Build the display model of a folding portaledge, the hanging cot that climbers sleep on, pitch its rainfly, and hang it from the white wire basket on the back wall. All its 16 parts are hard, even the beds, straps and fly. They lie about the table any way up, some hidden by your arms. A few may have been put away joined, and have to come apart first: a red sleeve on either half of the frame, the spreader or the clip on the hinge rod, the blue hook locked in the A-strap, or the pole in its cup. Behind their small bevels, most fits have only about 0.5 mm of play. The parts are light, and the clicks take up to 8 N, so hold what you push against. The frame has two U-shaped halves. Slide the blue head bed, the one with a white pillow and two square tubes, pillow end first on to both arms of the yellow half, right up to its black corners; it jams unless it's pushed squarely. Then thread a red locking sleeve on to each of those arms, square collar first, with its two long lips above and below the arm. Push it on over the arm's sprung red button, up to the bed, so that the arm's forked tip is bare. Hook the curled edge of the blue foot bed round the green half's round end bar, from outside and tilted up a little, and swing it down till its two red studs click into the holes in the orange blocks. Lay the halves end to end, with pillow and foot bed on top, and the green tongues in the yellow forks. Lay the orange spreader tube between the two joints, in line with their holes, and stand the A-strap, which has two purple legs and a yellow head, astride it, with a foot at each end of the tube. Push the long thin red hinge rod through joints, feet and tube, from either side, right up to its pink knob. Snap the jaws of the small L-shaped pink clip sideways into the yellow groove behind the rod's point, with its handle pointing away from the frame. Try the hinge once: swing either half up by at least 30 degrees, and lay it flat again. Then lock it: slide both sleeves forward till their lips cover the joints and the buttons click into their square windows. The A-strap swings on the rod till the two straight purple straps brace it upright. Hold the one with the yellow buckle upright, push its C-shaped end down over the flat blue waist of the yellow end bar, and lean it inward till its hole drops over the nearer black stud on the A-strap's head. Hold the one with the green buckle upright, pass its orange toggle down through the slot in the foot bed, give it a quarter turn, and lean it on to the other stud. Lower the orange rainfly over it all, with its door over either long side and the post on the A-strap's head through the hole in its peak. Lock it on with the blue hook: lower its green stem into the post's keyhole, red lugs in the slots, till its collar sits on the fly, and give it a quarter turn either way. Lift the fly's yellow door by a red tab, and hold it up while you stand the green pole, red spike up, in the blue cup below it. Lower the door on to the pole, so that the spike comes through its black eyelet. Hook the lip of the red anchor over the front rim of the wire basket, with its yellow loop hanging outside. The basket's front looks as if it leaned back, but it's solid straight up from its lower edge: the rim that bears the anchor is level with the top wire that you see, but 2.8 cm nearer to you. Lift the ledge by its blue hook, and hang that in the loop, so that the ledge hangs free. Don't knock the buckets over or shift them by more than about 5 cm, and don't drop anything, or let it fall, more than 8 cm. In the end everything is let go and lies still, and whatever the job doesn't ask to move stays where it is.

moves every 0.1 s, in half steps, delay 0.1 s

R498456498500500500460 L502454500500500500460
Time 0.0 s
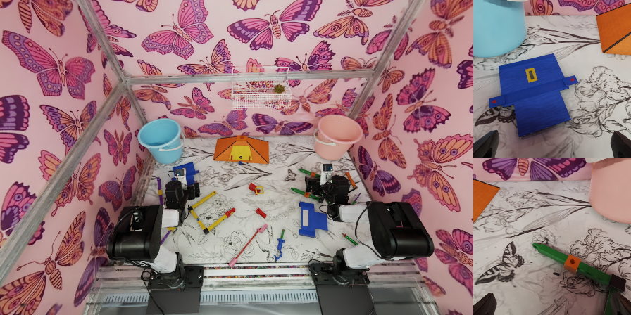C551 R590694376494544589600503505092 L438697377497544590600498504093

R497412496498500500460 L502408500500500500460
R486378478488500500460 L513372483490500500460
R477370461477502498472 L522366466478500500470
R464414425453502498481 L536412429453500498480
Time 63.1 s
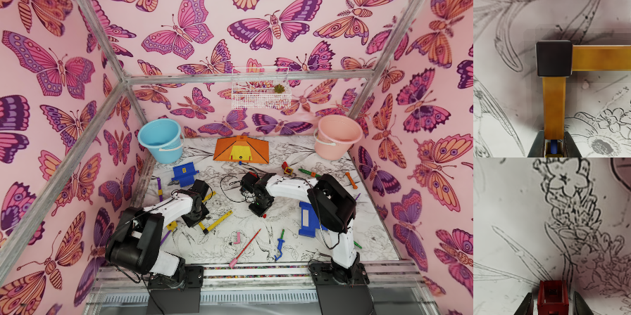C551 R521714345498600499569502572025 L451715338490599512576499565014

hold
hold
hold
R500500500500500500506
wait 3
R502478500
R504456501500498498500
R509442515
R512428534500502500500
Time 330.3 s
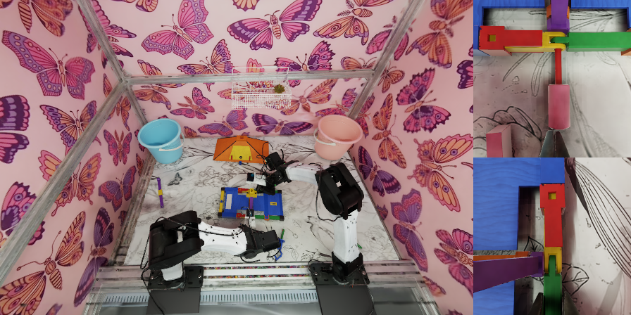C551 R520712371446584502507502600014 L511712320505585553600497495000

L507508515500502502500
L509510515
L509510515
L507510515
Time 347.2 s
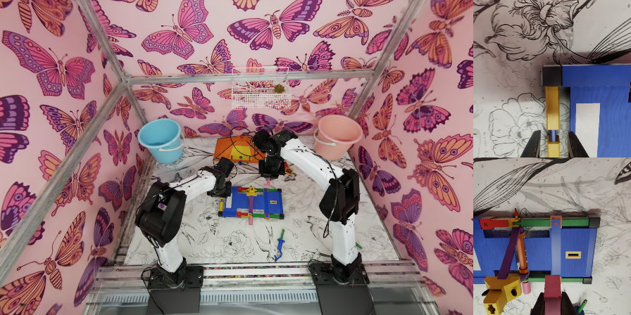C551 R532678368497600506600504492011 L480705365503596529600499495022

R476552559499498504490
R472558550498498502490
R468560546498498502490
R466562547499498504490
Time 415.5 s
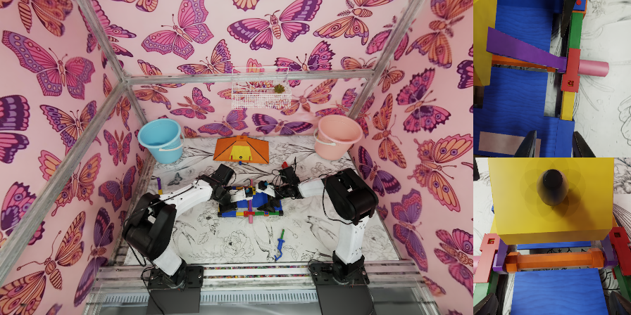C551 R521710358418557500502504600090 L496701343544590508515501401029

R541420503500510498500 L407486513484454511500
R557428502495522497500 L398484518484450513500
R570462496489532496500 L400482518484450515500
R575492487481538493500 L402482518484450515500
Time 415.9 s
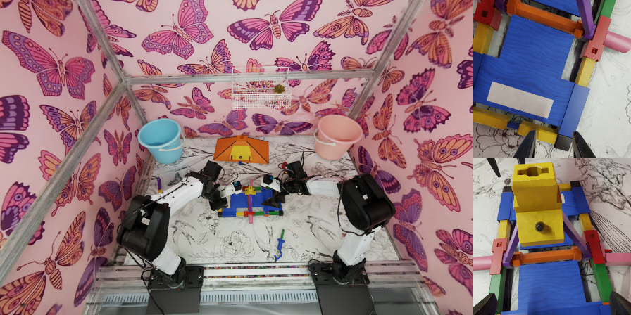C551 R527699359418557506510503599090 L484700346539592509537493407029

R577506486477542494500 L400482518486450515500
R574502495479544494500 L400484518484450515500
R573494499483546495500 L399486516484450515500
R573492501485546495500 L401486516482450515500
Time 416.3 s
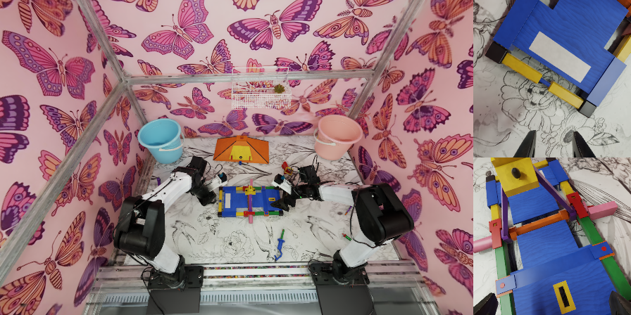C551 R540700357424562517532514594090 L470697352533594512560489421029

R573494499485546495500 L401496512480450516500
R575498499483546495500 L400504510478450516500
R575500497483546495500 L400510508477450516500
R574500495482546493500 L400510508477450516500
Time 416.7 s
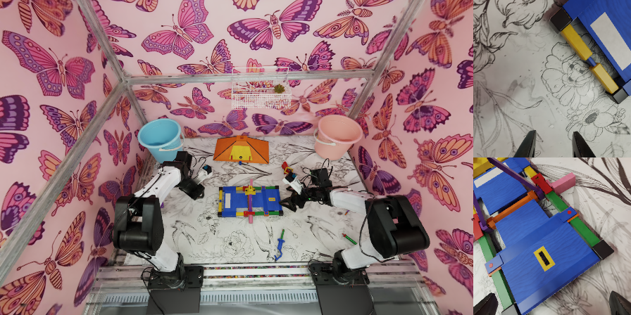C551 R552700357432566530555520581090 L456696357526596514579487440029

R574500493482546493500 L400508510476450514500
R576500494482546493500 L400510508476448514500
R578502492481546493500 L401512505476448514500
R578504492481546493500 L401516503476450514500
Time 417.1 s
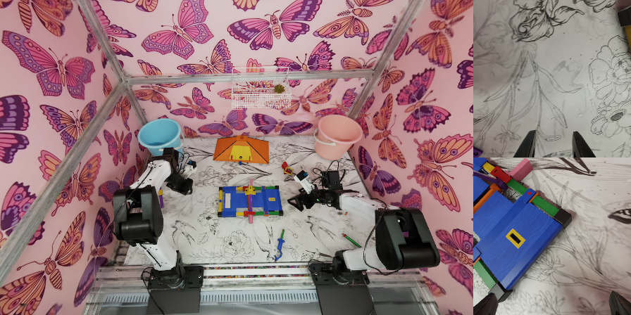C551 R564699357443572540574523563090 L441697363519597512592486464029

R577506488481544493500 L403518503476450514500
R575506489481544493500 L401518503476450514500
R577506488481546493500 L403518503476448514500
R575504489482546493500 L403518503474448515500
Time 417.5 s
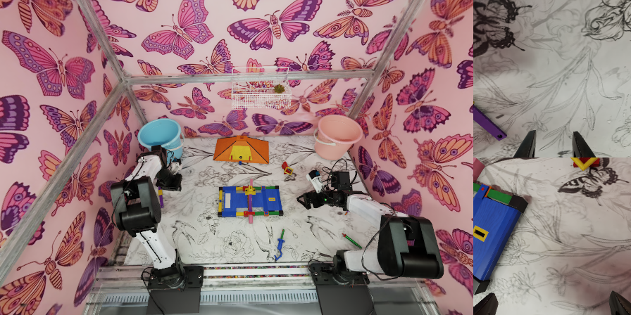C551 R576700356456578545588526540090 L427699368513599508599488489029

R577500490482546493500 L405520501474448513500
R578498492484544493500 L404520499474448513500
R554494496489530494500 L433514488477464510500
R553488503491530494500 L432514486475464510500
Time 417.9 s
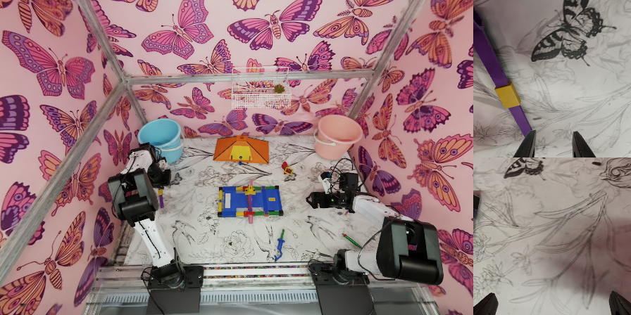C551 R588703354470584545595526515090 L412702373508600504598492516029

R560486508493534493500 L429514488475460510500
R550486507495528495500 L441512488477468510500
R558490506493530493500 L461512476481478507500
R562492503489534494500 L486506466481490505500
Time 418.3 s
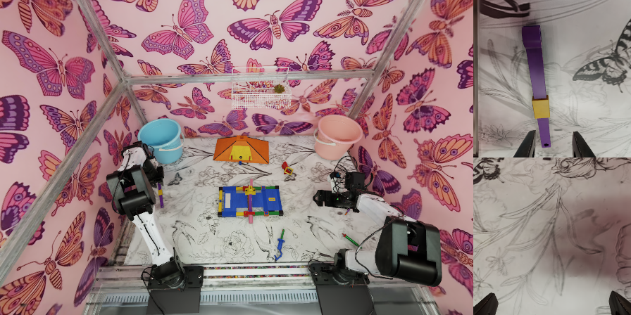C551 R596702353480587545597524497090 L403704376505600501594495533029

R576492505486540492500 L495502470485496505500
R582494502484544491500 L493502475487498504500
R581496500484544491500 L492502477489498504500
R581498498484546491500 L495502481491500504500
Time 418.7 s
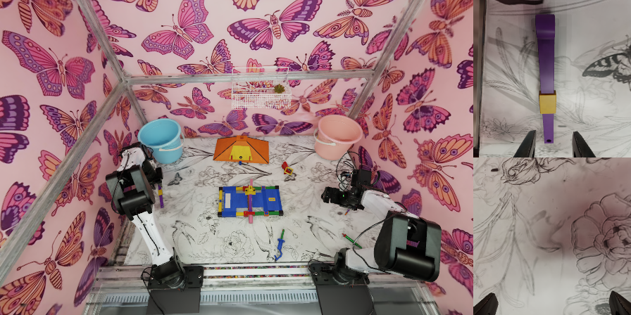C551 R607702353491591541595520476090 L402704374505600497593496536029

R582498495482546491500 L496502489492500503500
R582496495482546491500 L499502494
R560494497488532492500
R554494496488530492500
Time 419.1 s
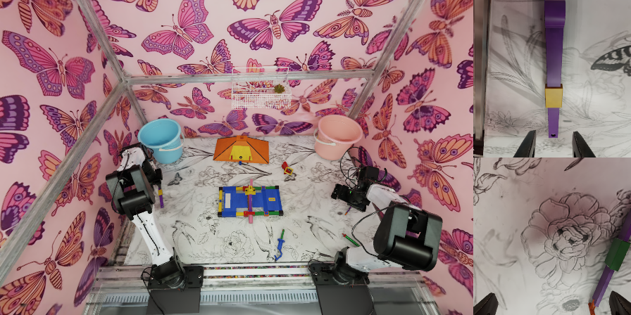C551 R618703352503594533587514453090 L401705373503600494593499536029

R550496495488528492500
R553496499489528494500
R540494499493520493500
R534494498493518495500
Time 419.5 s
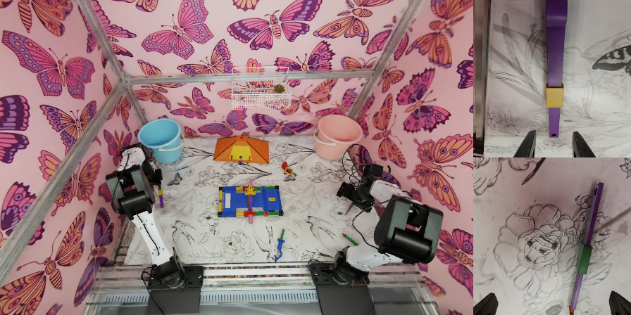C551 R625703351510596527579509440090 L401705372503600493593500536029

R530494499493514495500
R533494502495514495500
R531494503495514495500
R529494501495512495500
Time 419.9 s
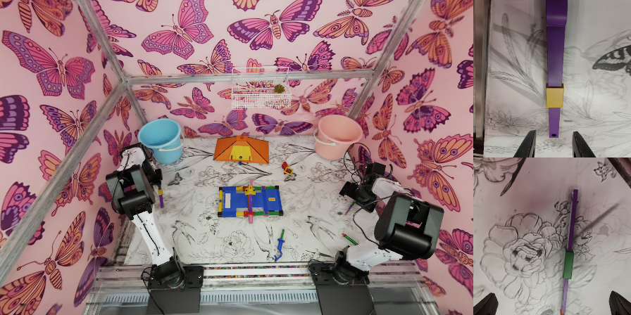C551 R629703351513596523574506433090 L401705372503600493593500536029

R529494501495512497500
R529496501495512497500
R523496502495508497500
R516496501497504496500
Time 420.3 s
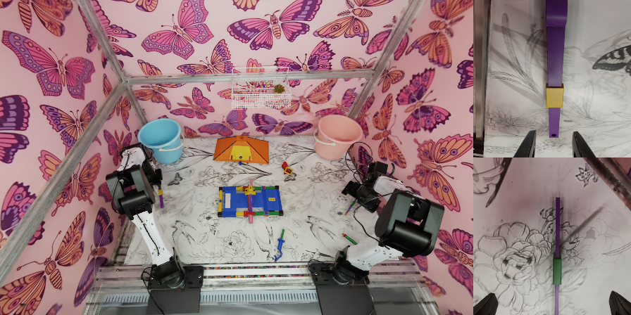C551 R632703351515597520570504429090 L401705372503600493593500536029

R511494502
R511494502
R509494503
R509494503
R509494503
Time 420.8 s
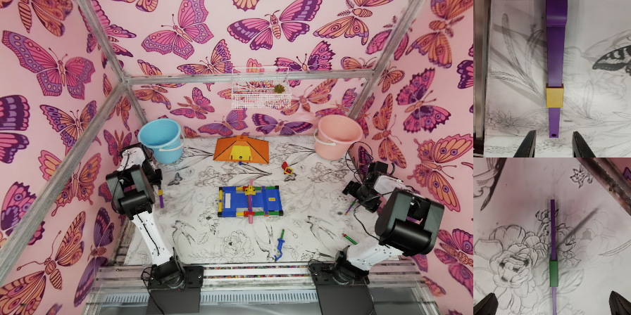C551 R632703350516597519569503428090 L401705372503600493593500536029

R507496503
R504498501
hold
hold
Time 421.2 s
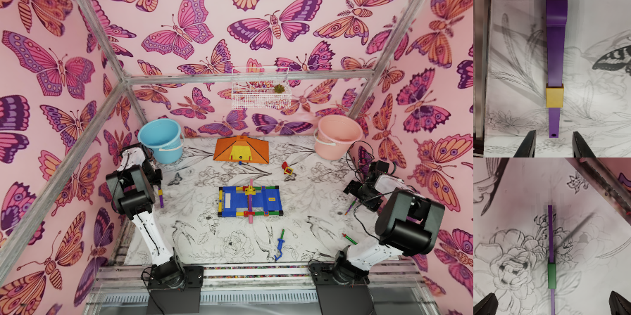C551 R633702351517597519568502427090 L401705372503600493593500536029

hold
hold
R503516506500498500460 L500522500500502500512
R505528507500498500460 L502538500500502500512
R506536511500498500460 L504550497500502500508
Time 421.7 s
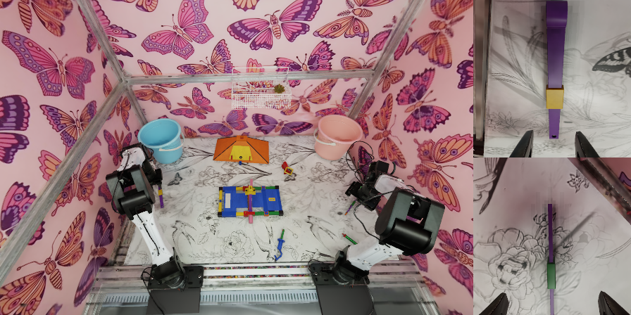C551 R633703351517597518569502428061 L401705373503600494593500536037

R506524509502500500481 L506542491
R506524509504500499490 L504534491
R503524508 L501526496
R503530506 L503524493
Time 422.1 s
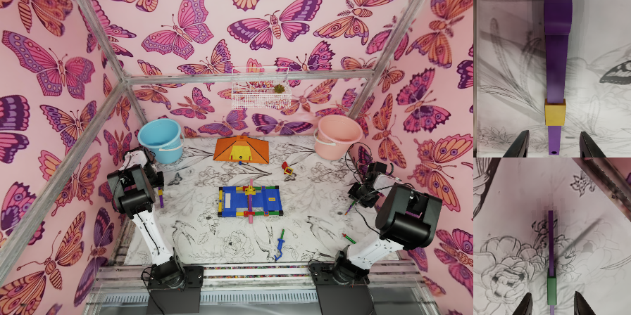C551 R635707352517597518569502428032 L401711373502600494593500536041

R498528502 L503522491
R498526500 L504522489
R498524500 L504524487
R498528500 L506526487
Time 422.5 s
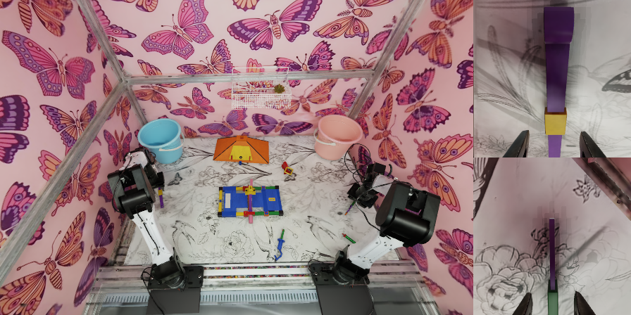C551 R635709353517597519569502428032 L401712374502600495593500536041

R498530498 L506526487
R497524496 L506522487
R497518496 L506516487
R495512497 L506512487
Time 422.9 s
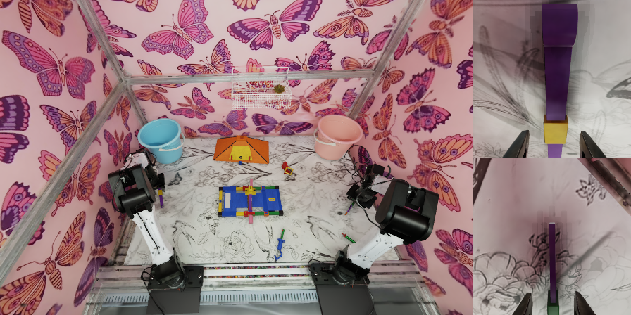C551 R636712354517597519569502428032 L401715373502600495593500536041

R493512495 L506512487
R493512493 L506510487
R493512493 L506508489
R493510495 L503504495
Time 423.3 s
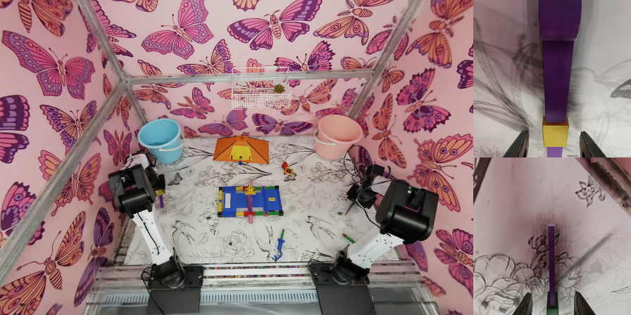C551 R636713353517597519569502428032 L402716372503600494593500536041

R496504501
hold
hold
hold
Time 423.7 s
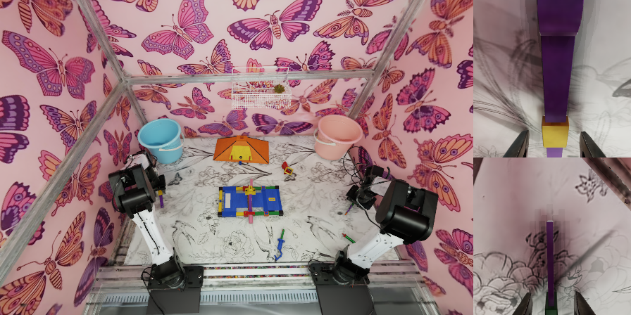C551 R636713353517597519569502428032 L402716372503600494593500536041

hold
hold
R498502498500500500468 L500498500500500500466
R498502498500500500468 L500498500500500500466
R500500498500500500488 L500498500500500500483
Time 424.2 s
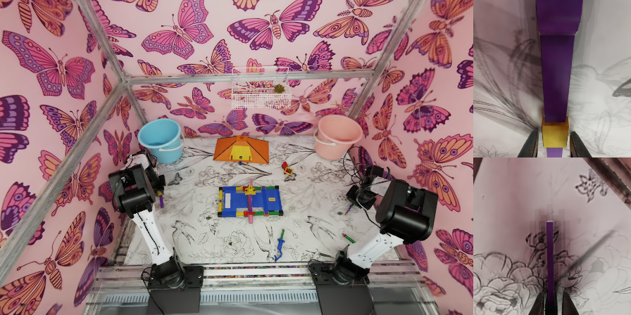C551 R636713353517597519569502428011 L402716372503600494593500536022

R500500498500500500493 L500500500500500500490
R500500498500500500493 L500500500500500500490
R498500500500500500493 L500500500500500500490
hold
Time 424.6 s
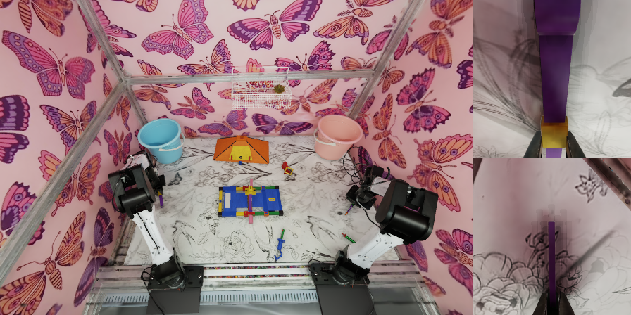C551 R636713353517597519569502428008 L402716372503600494593500536018

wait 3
R500478498 L502476498
R498456500 L502454498
R474452490500486500493 L508450501500486498490
R454448484502472500493 L515448505502472500490
R435458479506460499493 L518456511504458501490
R419478468502452500493 L525464514504450501490
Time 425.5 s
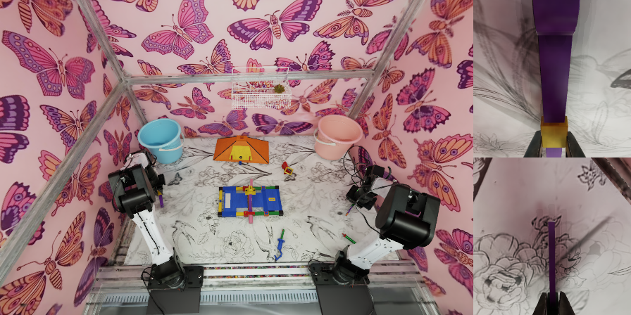C551 R632709351516597520573502432008 L402714371504600491591500541018

R414492463500448500493 L525466516506446501490
R416494464500448500493 L526468518508444501490
R421492469502448500493 L526468518508444501490
R424490473504448497493 L526470518509442503490
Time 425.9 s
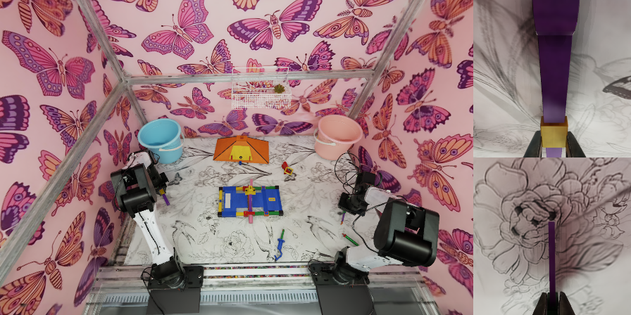C551 R619710344510597522587502452009 L405714372505599491580501561018

R444510482504460499493 L525472516509442503490
R464528490502472500493 L525476516509442503490
R484522503504484499493 L525478516508442501490
R495508515506490499493 L524478518509442503490
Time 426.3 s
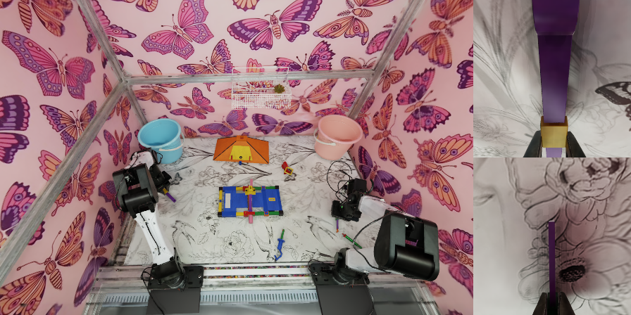C551 R610713339505597522595502468009 L408714373506600492562502578018

R497498517506492499493 L524478518509442503490
R496498513504494499493 L524476518509442503490
R496498509 L524478518509442503490
R496498509 L524478518509442503490
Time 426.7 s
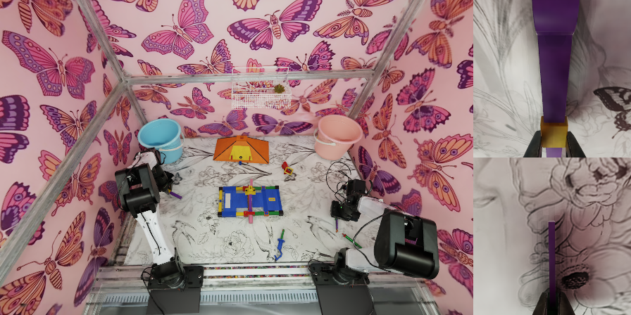C551 R610713340506597524595502470009 L411714374507600494540503591018

R497498507 L517486515508456501490
R497498505 L511490514508468501490
R498498502 L504494513508480501490
R498498502 L502496512509486503490
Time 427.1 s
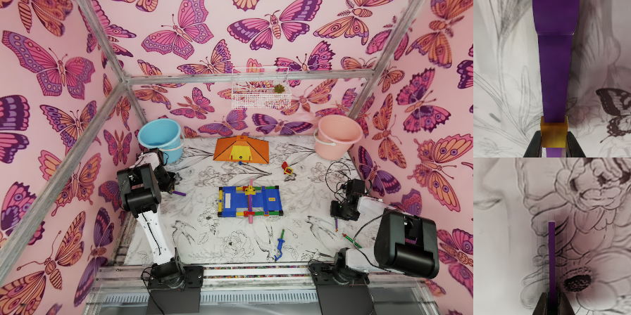C551 R610713340506597525596502472009 L413715375507600496523503597018

L504498509506488501490
L504500509506490501490
L503500508504492501490
L505500505504494501490
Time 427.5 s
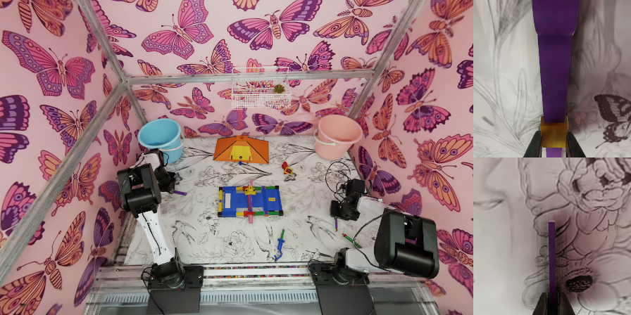C551 R609713341505597525596502472009 L413716376507600498518501598018

L505500503504494499490
L505500503504496499490
L505500503
L503500504
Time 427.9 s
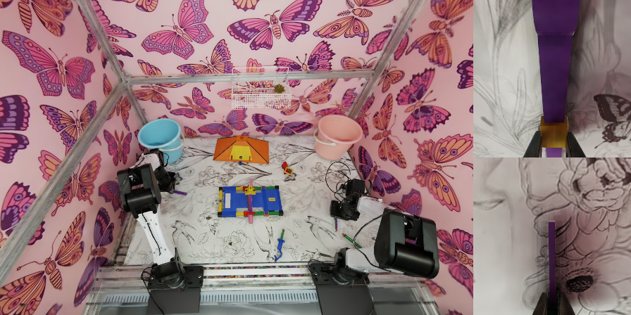C551 R609713341505597525596502472009 L413716376507600498518500598018

L503500504
L503500504
L503500504
R500498500500500500516 L493492505505496503516
R500498500500502500516 L483486509505498503516
R500498502500500500513 L485484509505498503513
L489484508
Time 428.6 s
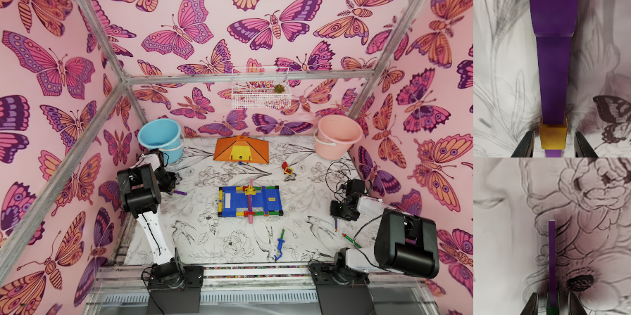C551 R609713340505597525596502472023 L413716376507600499518500598032

R501474496 L491484508
R500452488498502498500 L491484508
R500446490484502503500 L493462505
R501452494473502507500 L492442501500500502500
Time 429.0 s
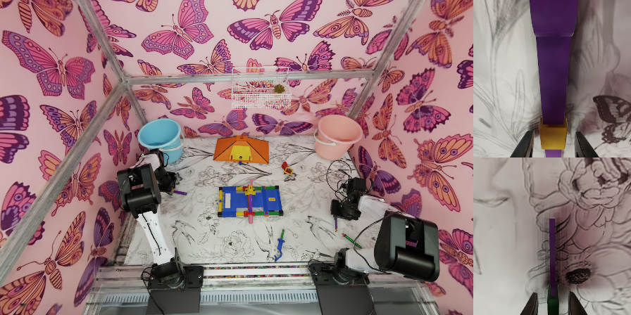C551 R609710340505597524596502472023 L413716376507600499518500598033

R501476492459502509500 L494414499
R496498478450500513500 L495392497500500500500
R494506469455500510500 L496402491
R494504469459502509500 L500400486498502498500
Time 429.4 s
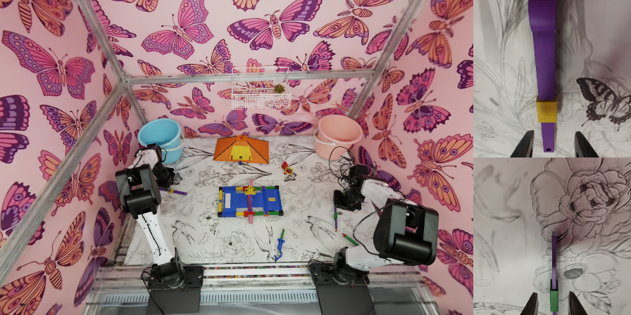C551 R610704345500599511596503472023 L413708378507600500518499598033

R497500472463502507500 L503402481496506499500
R498498480461502507500 L505394481496508499500
R498498480470502505500 L505416481498508500500
R498496478465502506500 L506430479496522503500
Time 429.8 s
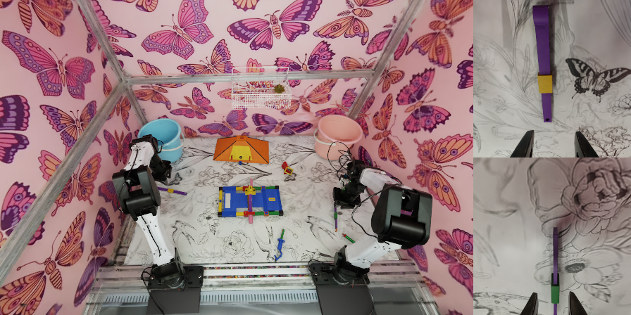C551 R610705346495600495596503472023 L412695379507600500520499598033

R500494478457502508500 L508440478497534505500
R501494484447500511500 L505450485499546508500
R501494482443500512500 L502460487502552510500
R496492466455500508500 L504470489502556510500
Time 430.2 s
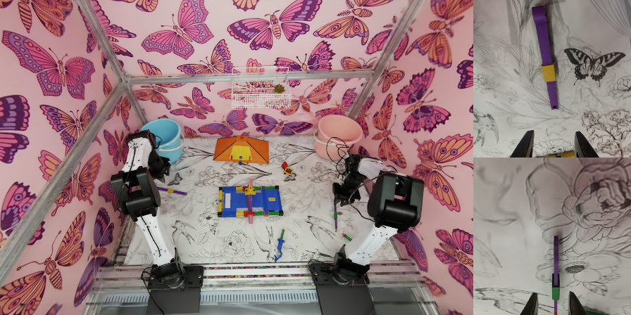C551 R611705349490597479596504471023 L413689377506600499533499595033

R495488458466500504500 L503472491504558511500
R494486454476500500500 L501472494504558513500
R498490464482500499500 L501474494504558513500
R499492474486500499500 L501478494502558514500
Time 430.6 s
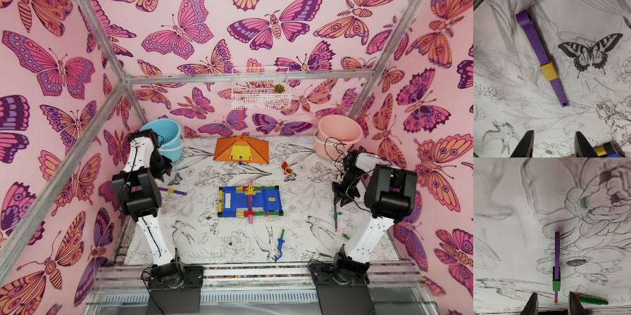C551 R611705348487594468596504471023 L414688377502600498556500583033

R502494475487500498500 L499482494502558512500
R500496480489500498500 L499484496502558514500
R501498486494500499500 L499484496502558514500
R501500492 L500482498502560514500
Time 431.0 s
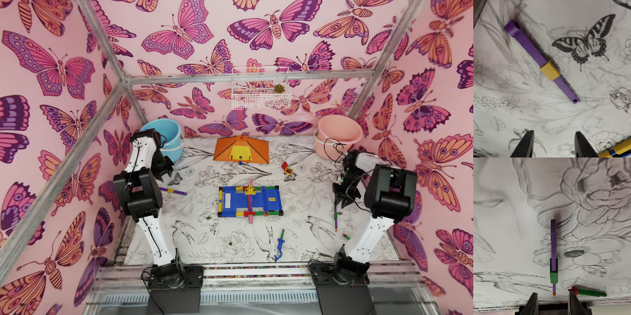C551 R611704346487593464596502471023 L416688376498600498576503565033

R499502496 L500480500502560514500
L498480500502558514500
L498482500502558514500
L498482500502558512500
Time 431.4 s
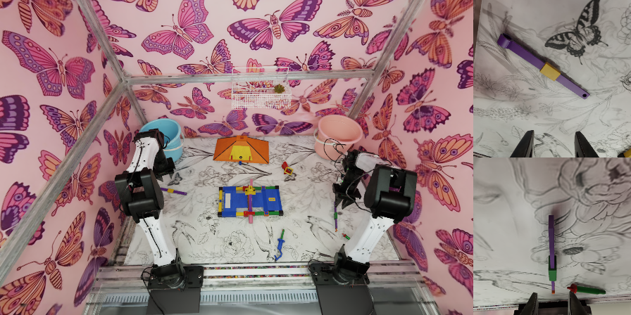C551 R611704345488592463596501471023 L417688376494600498591507542033

L498482502502558512500
L498480502500558512500
L500480502500558514500
L500480502500558514500
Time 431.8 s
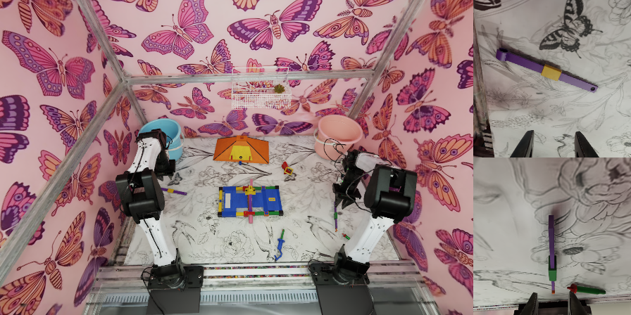C551 R611704345488592463596501471023 L418688375490599498598510516033

L500480500500558514500
L498480502500558512500
L498480502498558513500
L499482504498558513500
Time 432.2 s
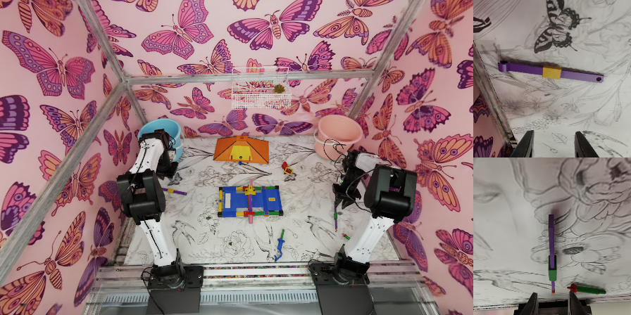C551 R611704345488592463596501471023 L419688374486599499598514489033

L501482504498558513500
L500482502496558513500
L501480504497558515500
L501480504497556515500
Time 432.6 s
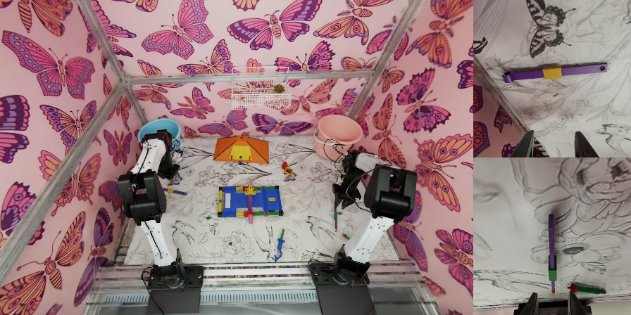C551 R611704345487592463596501471023 L420688373482598499591517463033

L500482502496556513500
L500482502496556513500
L499480504496556513500
L501480504494556513500
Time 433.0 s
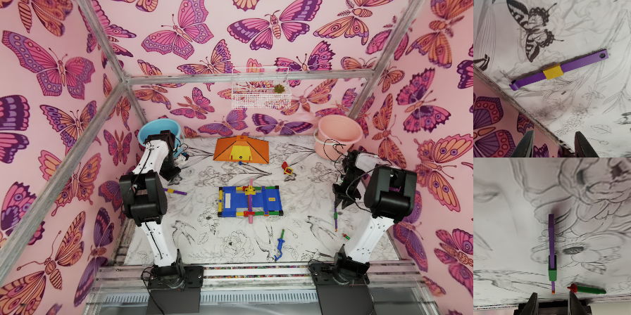C551 R611704345487592463596501471023 L420688372477597500578518440033

L501480506494556513500
L501482504492556514500
L500482502492556514500
L503480504492556514500
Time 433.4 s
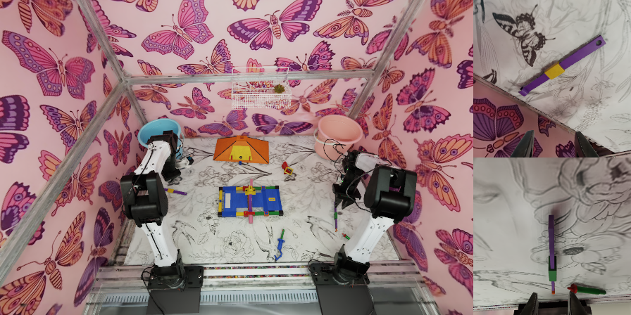C551 R611704345488592463596501471023 L421688372473596501558517421033

L503480504492556514500
L503480504492556514500
L502482502490556514500
L500482502490556514500
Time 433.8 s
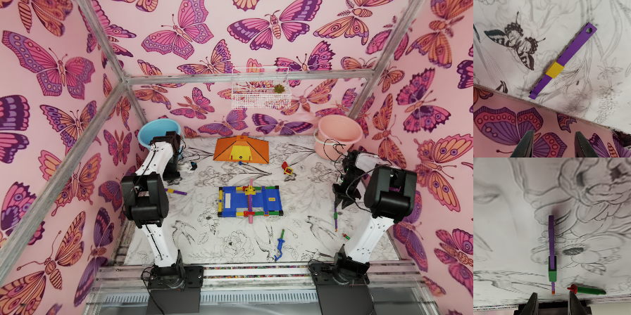C551 R611704345488592463596501471023 L421688371469595503535514407033

L501484504491554516500
L501490504489554516500
L503494506489554516500
L503522506488552514500
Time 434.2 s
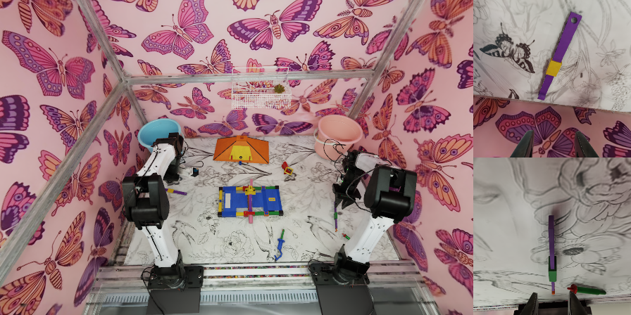C551 R611704345488592463596501471023 L421689370465593504509508401033

L501542506490548514500
L499536506496536509500
L500530514501524508500
L500522520507514505500
